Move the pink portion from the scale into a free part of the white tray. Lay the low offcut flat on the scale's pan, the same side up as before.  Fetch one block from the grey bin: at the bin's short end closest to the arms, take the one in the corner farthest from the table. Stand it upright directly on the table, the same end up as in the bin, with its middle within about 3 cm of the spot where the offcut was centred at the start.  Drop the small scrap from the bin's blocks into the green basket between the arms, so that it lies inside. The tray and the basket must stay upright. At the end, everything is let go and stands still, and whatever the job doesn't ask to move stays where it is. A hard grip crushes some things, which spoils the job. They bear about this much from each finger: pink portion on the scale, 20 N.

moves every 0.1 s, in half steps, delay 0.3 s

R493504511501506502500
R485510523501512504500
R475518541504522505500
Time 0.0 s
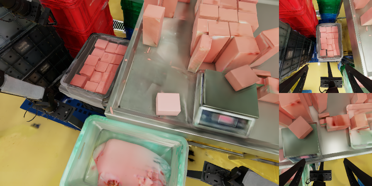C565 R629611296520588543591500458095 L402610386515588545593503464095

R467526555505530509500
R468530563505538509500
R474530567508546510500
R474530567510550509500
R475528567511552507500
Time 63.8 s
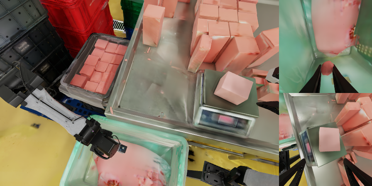C565 R602618308463582544555482581094 L458696273509599495466498406029

L507494502
L505494502
L505494502
L504494500
L505494502
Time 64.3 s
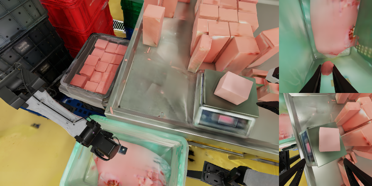C565 R602618308463582544555482581094 L459697272510599494465498406029

L505494502
L503494503
L501496502
hold
hold
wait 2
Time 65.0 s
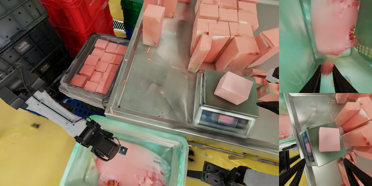C565 R602618308463582544555482581094 L460696272511599495464500407029

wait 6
L500498500498500501540
L500498500498500501540
L500500500498500501540
L500500500498500501527
L497488510500496500520
L498474518500494500507
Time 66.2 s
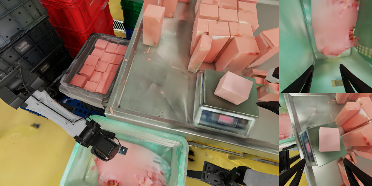C565 R602618308463582544555482581094 L460696272512599495464500407070

L495454532499488498500
L492442548500484500500
L486438561501480502500
L478442568503478503500
L472448570505478507500
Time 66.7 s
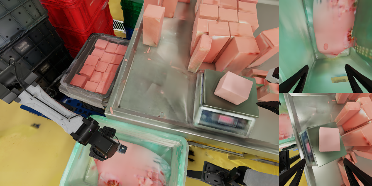C565 R602618308463582544555482581094 L461690273514599494466499406093

L470450570505476507500
L469454573505474509500
L469454573505474507500
L467458578505472507500
L466460581504470505500
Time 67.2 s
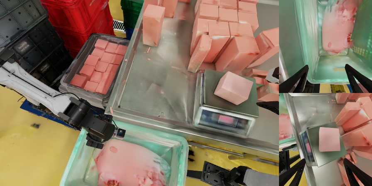C565 R602618308463582544555482581094 L460674283519598493477498403093

L462468582504466505500
L456476584505466507500
L449488587505464509500
L445498588506464511500
L443504587506464511500
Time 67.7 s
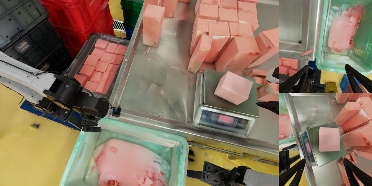C565 R602618308463582544555482581094 L457662297522597496494497400093

L442508585505464509500
L442512585503464509500
L441516583503464508500
L442518581503464508500
L442522579503466508500
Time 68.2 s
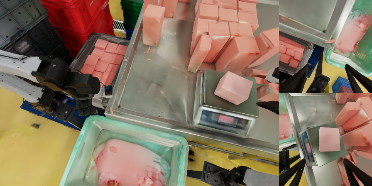C565 R602618308463582544555482581094 L449658314523597502517498401093

L443522576503470509500
L445522576502472510500
L444522574501472508500
L443522572500472506500
L444524567500474506500
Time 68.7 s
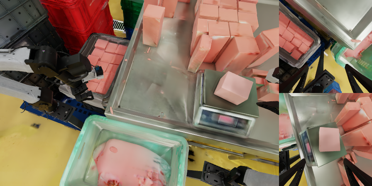C565 R602618308463582544555482581094 L439658330522597509543499410093

L448524566498476507500
L449528565498476505500
L449532565497478503500
L453540562498478501500
L455542563500480500500
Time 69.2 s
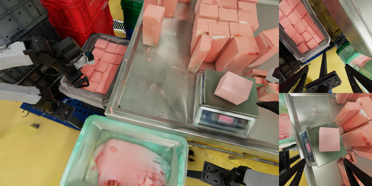C565 R602618308463582544555482581094 L428659347518597516563501423093

L459548562500480500500
L460550564501482497500
L461556561503482497500
L460558559505484496500
L461564557505484496500
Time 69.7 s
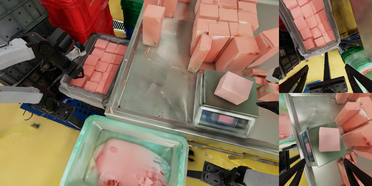C565 R602618308463582544555482581094 L417664360513597519578502438093

L463566556506486493500
L464572554508486493500
L465574549509488495500
L466576547511490494500
L465576545512492493500
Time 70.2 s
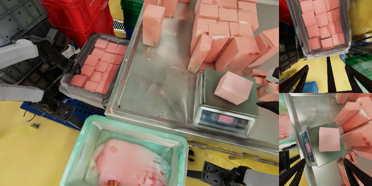C565 R602618308463582544555482581094 L407675370510597522587503451093

L466578542514494493500
L468578541514494493500
L468578541515494494500
L469578543517494494500
L473580542517496494500
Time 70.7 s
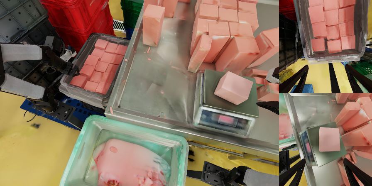C565 R602618308463582544555482581094 L398690376509596525592502460093

L478576538518496496500
L488554532516500496500
L494544530516500496500
L496538525513500495500
L497544514509500497500
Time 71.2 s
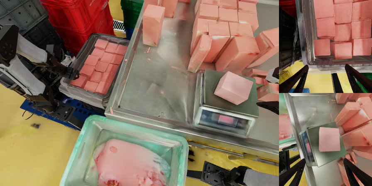C565 R602618308463582544555482581094 L391706380508596528594502466093

L498540507505500496500
L501532504505500496500
L501528502
L502526499
L503528497
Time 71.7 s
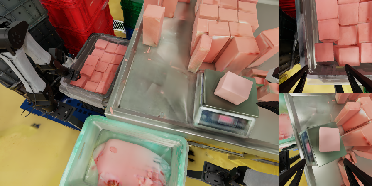C565 R602618308463582544555482581094 L390713384508594533594503466093

L502526495
L502528495
L503522497
L502516495
L503510497
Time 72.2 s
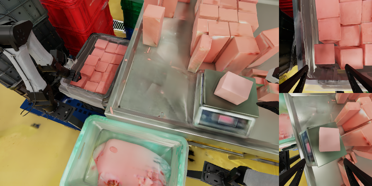C565 R602618308463582544555482581094 L390717384508594534594504466093

L503510497
L502510493
L502512493
L502510493
L502506493
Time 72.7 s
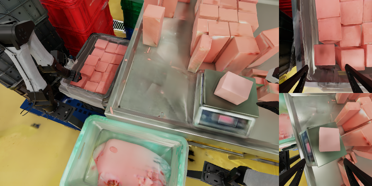C565 R602618308463582544555482581094 L390718385509593535594504466093

L502502495
L500502496
L500502494
L499502492
L500502494
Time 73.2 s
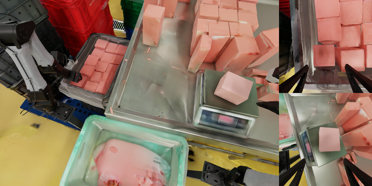C565 R602618308463582544555482581094 L390719385510593535594503466093

L500502496
hold
hold
L497508499497500503500
L496516500496498506500
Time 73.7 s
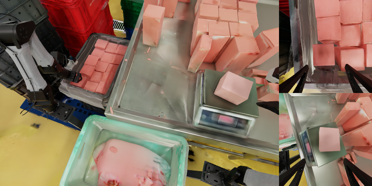C565 R602618308463582544555482581094 L390719384510593534594502466093

L494522502495498508500
L493520511495496510500
L492518518498496511500
L492518518498494511500
L489520510496492512500
L488522509494492513500
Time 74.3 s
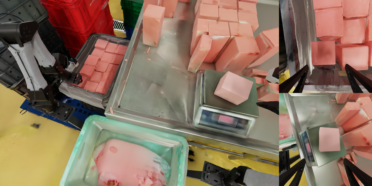C565 R602618308463582544555482581094 L390723383508595530594503466093

L489520510494492513500
L489520510494492513500
L491522505495494510500
L492524501493494511500
L492524501495494508500
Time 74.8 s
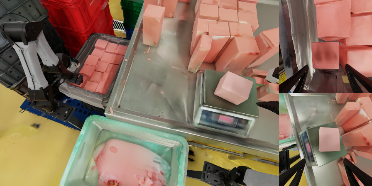C565 R602618308463582544555482581094 L389727384502596527594507467093

L495522508498494507500
L495522510500494506500
L497522510502494506500
L498520511501496504500
L497518514503496503500
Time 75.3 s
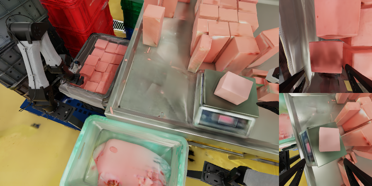C565 R602618308463582544555482581094 L388732384499597523594509468093

L497516516503496503500
L499516513503496503500
L500516511
L498516511503496503500
L502512510504496500500
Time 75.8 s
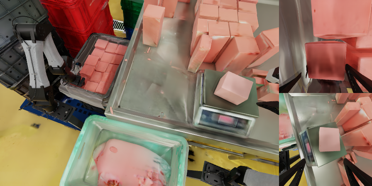C565 R602618308463582544555482581094 L388736384498597523594509468093

L505508509505498496500
L512504509506498493500
L515504505505498490500
L519502506506500487500
L522502507507500485500
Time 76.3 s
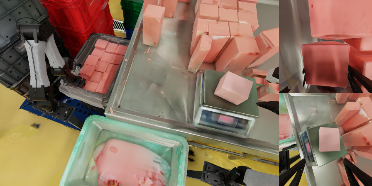C565 R602618308463582544555482581094 L388739385498597524594509468093

L523500511509500484500
L525498516512500485500
L525498521513500484500
L525496523515500484500
L525496527515500484500
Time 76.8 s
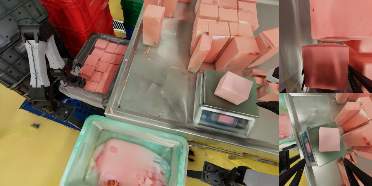C565 R602618308463582544555482581094 L389739386500596527595508469094

L527494528517502483500
L524494532518502485500
L520492531517500487500
L515492524514500491500
L509494520511498494500
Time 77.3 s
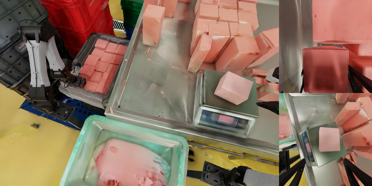C565 R602618308463582544555482581094 L389740387503594533595507471094

L509494518509500495500
L510494516506500493500
L509494514506500493500
L509494514506500493500
L509494514505500496460
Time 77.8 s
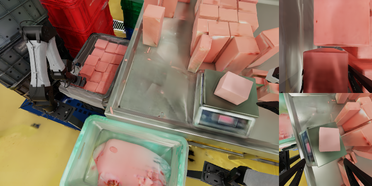C565 R602618308463582544555482581094 L390740389504593536596507472094

L509496512505500496460
L512496509504500494460
L510496509504500494460
L510496509504500494460
L510496509502500495490
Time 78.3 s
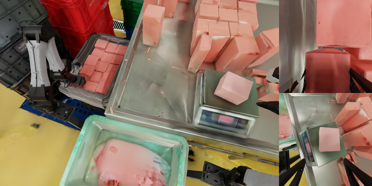C565 R602618308463582544555482581094 L389740389504593537596507472085

L510496509502500495490
L510496509
L510496509
L510496509
L509496507
L509496507
L507488508
L507478506
L506470504
L503460503503502497490
L502450506506504498490
L496444512507504502490
L487448528513502506490
L480456537514500510490
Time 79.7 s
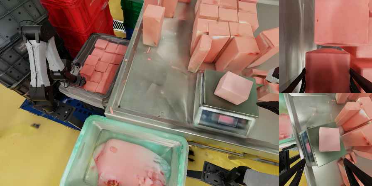C565 R602618308463582544555482581094 L391739387507594535596503473085

L481464537514500510490
L483466536514500510490
L481466537514500510490
L481466537514500510490
L483468536516500509490
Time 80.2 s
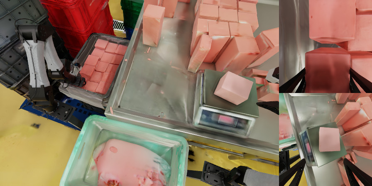C565 R602618308463582544555482581094 L392737385510594532596500471085

L485474535516500509490
L485482533514500508490
L487488528511500507490
L492490524510500505490
L495494521510500503490
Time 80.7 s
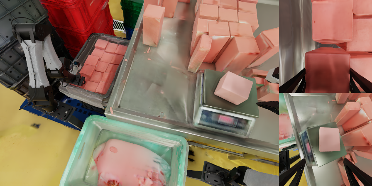C565 R602618308463582544555482581094 L391734386508594533596502471085

L498494518509500501490
L499494515506500500490
L500496511
L500498506
hold
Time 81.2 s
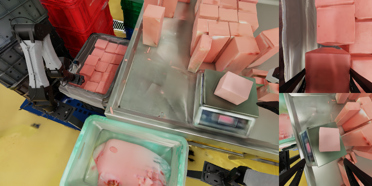C565 R602618308463582544555482581094 L390733388506593537596505471085

hold
L501484508504500499490
L503468514
L505438513506500498490
L505416509
L506392500
L508380497
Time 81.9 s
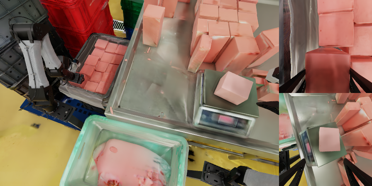C565 R602618308463582544555482581094 L390730390506592539596506471085

L509368497497498497490
L511366496
L511366496494498496490
L510364498492498496490
L515362501492498495490
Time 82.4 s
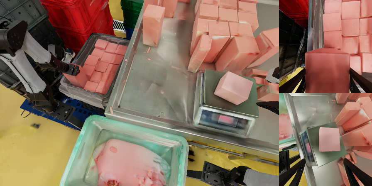C565 R602618308463582544555482581094 L390706391505590543596508472085

L522354501492500495490
L533358498492502496490
L543360495494506496490
L552362491497508497490
L557362488497508497490
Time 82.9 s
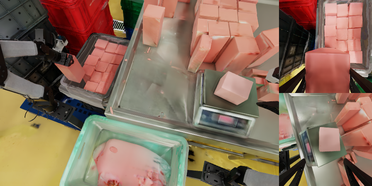C565 R602618308463582544555482581094 L391680391506590543596507472085

L560358484497508499490
L561352486499508498490
L559346487502506499490
L557344486504506499490
L561348482504506500490
